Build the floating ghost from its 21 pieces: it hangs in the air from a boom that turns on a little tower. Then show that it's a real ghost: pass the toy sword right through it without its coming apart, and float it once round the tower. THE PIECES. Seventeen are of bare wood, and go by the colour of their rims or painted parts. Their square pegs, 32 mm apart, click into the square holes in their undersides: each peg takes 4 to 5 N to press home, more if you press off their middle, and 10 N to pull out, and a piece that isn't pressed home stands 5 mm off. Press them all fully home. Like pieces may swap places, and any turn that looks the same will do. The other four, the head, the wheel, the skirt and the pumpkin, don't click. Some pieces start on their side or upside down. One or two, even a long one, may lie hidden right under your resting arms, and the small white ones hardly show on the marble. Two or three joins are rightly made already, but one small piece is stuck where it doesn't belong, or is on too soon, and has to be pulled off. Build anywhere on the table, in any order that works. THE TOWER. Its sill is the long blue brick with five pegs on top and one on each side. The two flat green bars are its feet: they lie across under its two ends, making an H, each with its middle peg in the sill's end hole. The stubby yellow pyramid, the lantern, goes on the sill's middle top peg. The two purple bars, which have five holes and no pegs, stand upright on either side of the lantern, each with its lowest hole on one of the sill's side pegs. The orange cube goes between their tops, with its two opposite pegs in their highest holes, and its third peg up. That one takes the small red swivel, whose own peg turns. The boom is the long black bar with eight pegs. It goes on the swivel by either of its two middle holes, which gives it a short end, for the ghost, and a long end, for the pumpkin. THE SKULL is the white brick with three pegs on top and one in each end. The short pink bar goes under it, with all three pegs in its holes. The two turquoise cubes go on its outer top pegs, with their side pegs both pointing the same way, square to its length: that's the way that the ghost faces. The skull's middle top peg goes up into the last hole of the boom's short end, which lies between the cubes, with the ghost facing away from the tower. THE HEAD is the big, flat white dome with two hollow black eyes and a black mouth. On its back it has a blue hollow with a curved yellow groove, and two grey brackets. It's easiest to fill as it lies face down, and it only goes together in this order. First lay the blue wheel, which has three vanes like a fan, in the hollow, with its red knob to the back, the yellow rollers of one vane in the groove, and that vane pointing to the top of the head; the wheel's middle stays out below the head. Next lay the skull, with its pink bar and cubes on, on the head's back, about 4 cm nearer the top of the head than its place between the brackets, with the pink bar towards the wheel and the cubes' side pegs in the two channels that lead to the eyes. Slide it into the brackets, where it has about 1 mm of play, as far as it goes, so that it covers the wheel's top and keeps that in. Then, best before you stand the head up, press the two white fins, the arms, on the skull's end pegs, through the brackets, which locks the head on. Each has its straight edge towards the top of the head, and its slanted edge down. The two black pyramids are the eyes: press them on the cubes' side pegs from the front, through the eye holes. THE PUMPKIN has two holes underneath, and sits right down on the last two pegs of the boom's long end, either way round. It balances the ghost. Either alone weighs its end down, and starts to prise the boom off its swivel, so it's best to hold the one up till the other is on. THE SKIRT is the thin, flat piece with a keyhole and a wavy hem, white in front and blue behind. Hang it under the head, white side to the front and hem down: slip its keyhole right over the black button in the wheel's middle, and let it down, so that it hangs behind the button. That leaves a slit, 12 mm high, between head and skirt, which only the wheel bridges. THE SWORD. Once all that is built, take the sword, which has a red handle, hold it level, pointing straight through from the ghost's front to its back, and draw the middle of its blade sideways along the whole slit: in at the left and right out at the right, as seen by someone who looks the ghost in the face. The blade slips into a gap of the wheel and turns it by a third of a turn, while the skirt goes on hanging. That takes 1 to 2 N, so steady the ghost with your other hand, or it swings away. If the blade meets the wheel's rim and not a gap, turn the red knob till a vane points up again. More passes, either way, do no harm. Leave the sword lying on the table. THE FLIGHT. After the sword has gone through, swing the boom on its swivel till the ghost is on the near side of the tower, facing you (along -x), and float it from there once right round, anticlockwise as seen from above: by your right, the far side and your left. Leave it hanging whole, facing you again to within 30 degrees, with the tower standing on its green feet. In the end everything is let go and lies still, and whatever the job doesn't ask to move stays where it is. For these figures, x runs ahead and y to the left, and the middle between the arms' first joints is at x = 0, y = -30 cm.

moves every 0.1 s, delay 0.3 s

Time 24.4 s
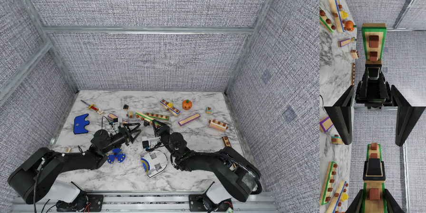C550 R492671364443502582497400500031 L476671357581499558500400500055

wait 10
L506500504
L513499508501501500500
L512500508
L513507508
L513511506
L514510507
L513509508
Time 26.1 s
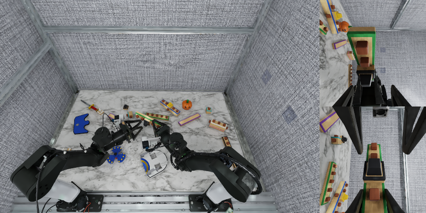C550 R492671363443502582497400500031 L478667360581496558498400497055

L510509507
L509510507
L509511507498498501500
L509511508498498501500
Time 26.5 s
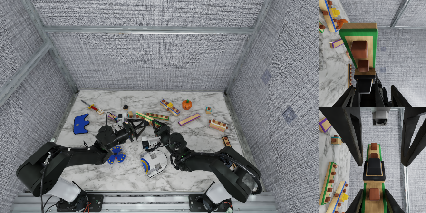C550 R492671363443502582497400500031 L482667361582496556498400497055

L507511506498498501500
L505510504498498501500
L503509503
L503510503498499502500
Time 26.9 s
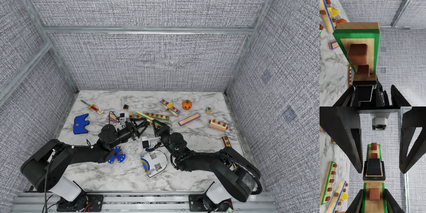C550 R493671364443502582498400500031 L484668363582496557497400497055

L503510503498499502500
L503511502497499502500
L503512502497499502500
L502512502497498502500
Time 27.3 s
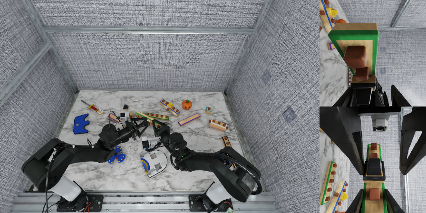C550 R493671364443502582498400500031 L484667363582495557497400496055

L502512502497498502500
L502512502497499502500
L502512502497499502500
L502512502497499502500
L503512502497499502500
L503512502497499502500
L502511502498499502500
L502509501
L502509501
L502508501
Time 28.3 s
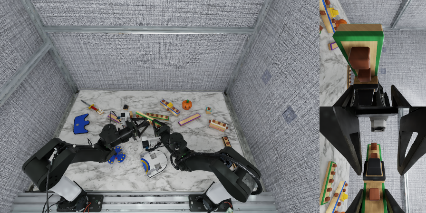C550 R493671364443501582498400500031 L484668363582496557497400497055

L502508501
L502508501
L501508501
L501508501
L501507501
L501507501
L501507501
L501507501
L501506501
L501506501499499501460
L501504500499499501460
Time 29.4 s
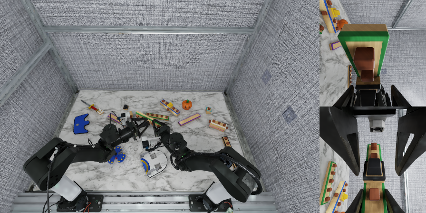C550 R493671364443501582498400500031 L485668364582497557498400498055

L501503500499499501465
L501502500500499500471
L500502500500499500471
L500502500500500500471
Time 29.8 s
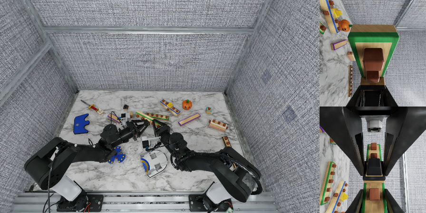C550 R493670364443501582498400500031 L485670364582498557498400498030

hold
hold
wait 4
R507500504500504500490 L501501496500501501490
R515499509500508500490 L501501493500502501490
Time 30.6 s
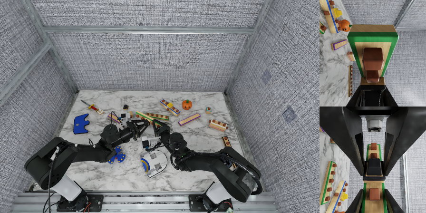C550 R493671364443501582498400500031 L485670364582498558498400499030

R523499513500512500490 L502502490500503501490
R528499516500516500490 L502503487500505501490
R535498520500520501490 L503503485499506501490
R542498525500524501490 L503504482499507501490
R548498528500528501490 L503505480499508501490
R553498531500531501490 L504505478499509501490
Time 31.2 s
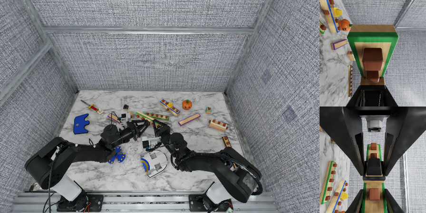C550 R493671363443502582498400500031 L485670364582498557498400499030

R556497533500532501490 L504505476499509501490
R560497534500534501490 L504505475499510501490
R562497536501536501490 L504506473499511501490
R565496537501537501490 L505506472499511501490
R565496537501537501490 L505506473499511501490
R565496537501537501490 L505505473499511502490
R546495524501527501490 L502501481500508501490
R520495510501514501490 L500497487501505500490
R510495506501508501490 L500500486500505501490
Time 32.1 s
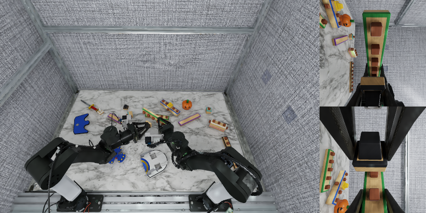C550 R503671370460502591497400501030 L486672360585499553499400500030

R505495504501504501490 L500501485500506501490
R502495504501502501490 L499501486500505501490
R501495503 L499500488500504501490
R501495503 L499499489500503501490
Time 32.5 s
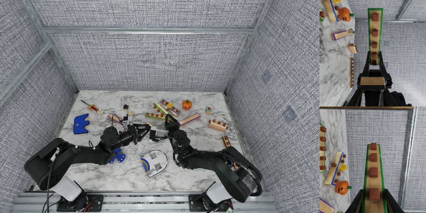C550 R511671373475502597497400501030 L487672358587499550499400500030

R501494503 L499499490500503501490
R501495503 L499500490500503501490
R500495503 L499500490500503501490
R500494503 L499500490500503501490
R500494503 L499500490500503501490
R501495503 L499500490500503501490
R500494503 L499500490500503501490
R500494503 L500500491500503501490
R500494503 L501502493500503501490
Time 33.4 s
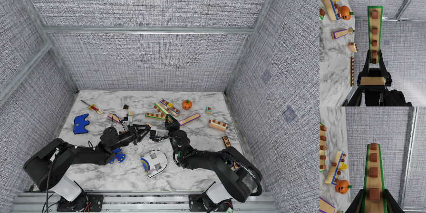C550 R511671373475502597497400502030 L487672357587499549499400500030

R501494503 L502502495500503501490
R501494503 L503503495500503501490
R500494503 L503502496500503501490
R500494503 L503502496499503501490
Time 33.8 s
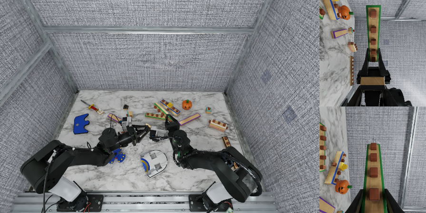C550 R511671373475502597497400502030 L486671356587499549499400500030

R500494503 L503502496499503500490
R500494503 L503502496499503500490
R499494502 L503502496499503500490
R499494502 L503502496499503500490
R499494502 L503502496499503500490
R500494502 L503502496499503500490
R499494502 L503502496499503500490
R499494502 L503502496499503500490
R499494502 L502502496500503500490
R500494503 L502502496500503500490
R500494503 L502502496
R502496504 L502502496
R505498506499500500490 L502502496
R512502505494498498490 L502502497
R518506503489497497490 L502501498
R519510493482493497490 L498501505500497500490
R518516486477491498490 L495500511500493500490
R517525482472490500490 L493500514500491500490
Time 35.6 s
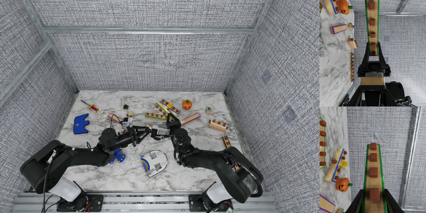C550 R515671375477505597495400504030 L488671353590499543499400500030

R515534480469490501490 L493500515500490500490
R514540478467491503490 L491500516500489500490
R513541476466491506490 L489500517499489501490
R513538476467493509490 L480504519496486504490
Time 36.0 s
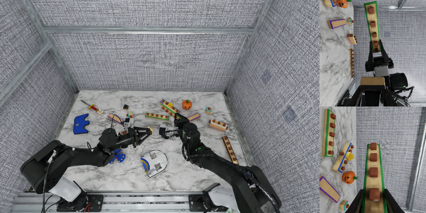C550 R523670373474521594495402520030 L488671352592499540499400500030

R513535475469494512490 L471508521493483507490
R511532475470494515490 L460514522489479512490
R510530474471495517490 L453521525485477516490
R508527475473495520490 L448529525481476519490
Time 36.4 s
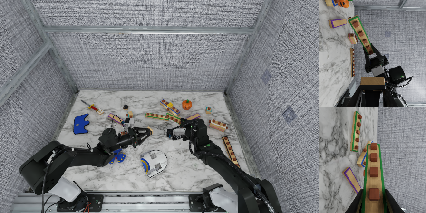C550 R531679369470545584498411546030 L488671351592500540500400501030

R506526475474496521490 L446537524478476521490
R505528475475497523490 L446540522476476521490
R503528475476497524490 L446538521476477521490
R503526476477498525490 L445532520477478520490
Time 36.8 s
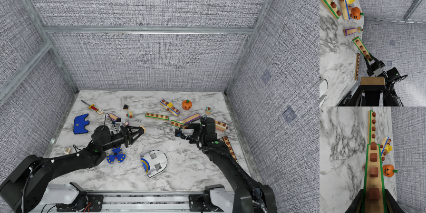C550 R538686365463559572511426566030 L477672353586514550509401512030

R502527475478498527490 L443530519478478520490
R502527474479499528490 L442530516477479519490
R501527473480500529490 L441530513476480518490
R499529471480500530490 L440530510475481517490
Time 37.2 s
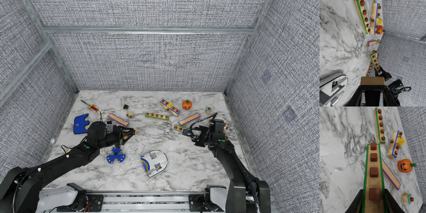C550 R544693361454563563527443577030 L464681357574538555520409536030

R498530469481501532490 L441531508474483517490
R492521473485499526490 L456528503479487514490
R492518474487500526490 L457528500478488513490
R494517477489501527490 L454527499477488512490
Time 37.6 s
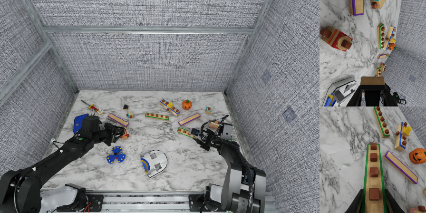C550 R550699359444560557542461582030 L450686361561557555523421557030

R493516478490501524490 L458521502481489511490
R493518478490501524490 L457522500479489510490
R491516480493501524490 L455524497476490510490
R490514481494500521490 L460521497480491509490
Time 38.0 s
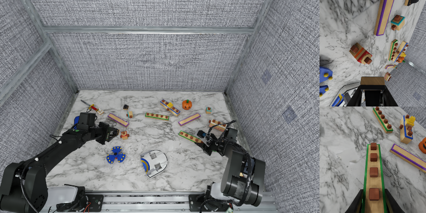C550 R554705355437555554552478583030 L439692362552570548522435572030

R489516482495500517490 L457522495478490508490
R487515485497498514490 L455523491475491507490
R487512486497498513490 L460520493478491507490
R487511485496498512490 L458522491476491506490
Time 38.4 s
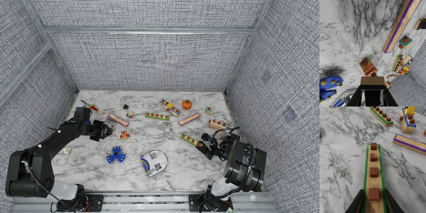C550 R555711353432550554558490581030 L430697365547579540518447583030

R487509485497498510490 L457523486473492505490
R486508484496498510490 L462519487476493505490
R487507483495498509490 L459521485475493503490
R487507483493499509490 L463520481474494502490
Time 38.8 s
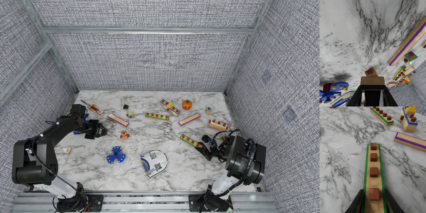C550 R555714353430546555558491581030 L420701366544584530512461591030

R487507483493499509490 L466518482475494502490
R487506482493499509490 L469519480477494502490
R487506482493499509490 L475517477478496502490
R487506482492499509490 L476517478479496502490
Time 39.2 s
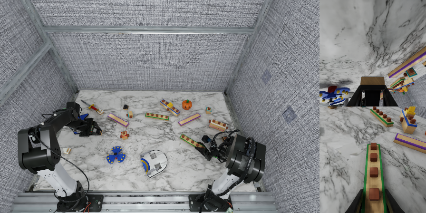C550 R555715354430545556557489581031 L410705369544587520505475597030

R487506482492499509490 L480514479482497503490
R487506482492499509490 L485514477484498503490
R487506482492499509490 L489514477485499504490
R487506482492499509490 L489516478486499504490
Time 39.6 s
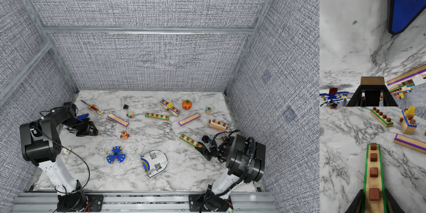C550 R555715354430544556557489581031 L405709370546588514501484599030

R487506482492499509490 L488517479486499504490
R487506482492499509490 L488516479487499504490
R488506484492499508490 L488517479487499504490
R491505487494499507490 L488518479487498504490
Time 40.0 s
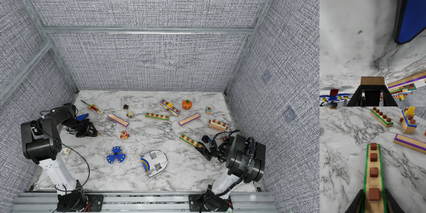C550 R555715354430544556557489581031 L404711369546588511500487599030

R495503492495499504490 L489516479487498504490
R496503493496499503490 L489515478487498504490
R496503494496499503490 L490513476487498504490
R497503494497500502490 L490512476486498504490
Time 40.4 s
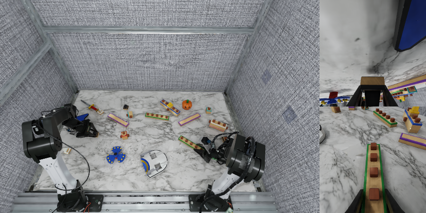C550 R553716351427542554557494582031 L404713370546588511501487599030

R497503495497500502490 L490512475486498504490
R497503495497500502490 L490512475486498504490
R497503494497500502490 L490512475486498504490
R497503494496500502490 L490512475486498504490
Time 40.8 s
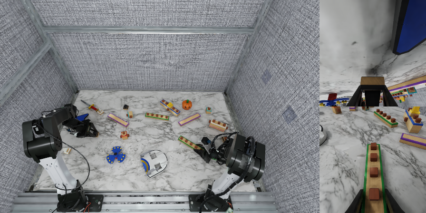C550 R553716351427542554557495582031 L404714370546588512501486599030

R497503494496500502490 L490512475486498504490
R497503494497500502490 L490512475486498504490
R497503495497500502490 L491511476486499504490
R497503495497500502490 L493508478488499503490
R497503494497500502490 L496504483491500503490
R497503494497500502490 L497504484492500503490
R497503494496500502490 L497504485492500503490
R497503494496500502490 L497504484492500503490
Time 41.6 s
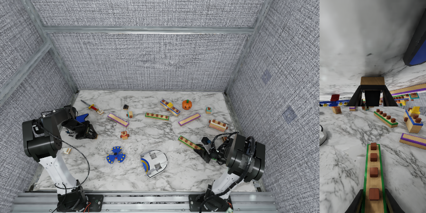C550 R553716351427542554557495582031 L402716368545589508499491600030

R497503494497500502490 L497504484492500503490
R497503495497500502490 L497504484492500503490
R497503495497500502490 L497504484492500503490
R497503494497500502490 L497504484492500503490
R497503494496500502490 L497503485492500502490
R497503494496500502490 L497503485492500502490
R497503494497500502490 L497503486493500502490
R497503495497500502490 L498503488493500502490
R497503495497500502490 L498503489494500502490
R497503494497500502490 L498503489494500502490
R497503494497500502490 L498503490494500502490
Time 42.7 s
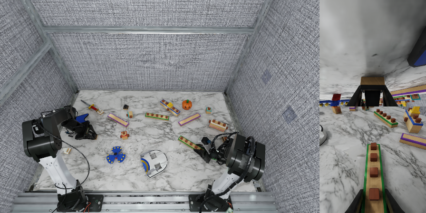C550 R553716351427542554557495582031 L402716367545589507499493600030

R497503494496500502490 L498503490495500502490
R497503494496500502515 L498503490495500502515
R497503494497500502515 L498503490495500502515
R497503495497500502513 L498503490495500502513
R498502496 L500500496
R499501497
